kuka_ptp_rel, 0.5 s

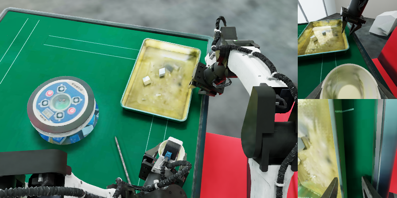R joints 13 139 113 -53 -20 20, 484 -54 26, 10 38 -92, -6 -92 -39, 38. L joints -71 93 21 37 -55 -28, 231 -15 83, 93 -18 -33, -20 -98 -2, 65. Camera -4 -3 720, 51 11 -85, 22 -98 1

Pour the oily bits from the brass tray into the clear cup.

R: PTP_REL {A1 -0.60, A2 0.66, A3 0.63, A4 -1.09, A5 -0.16, A6 0.40}
R: GRIP(36.3)
L: GRIP(50.4)
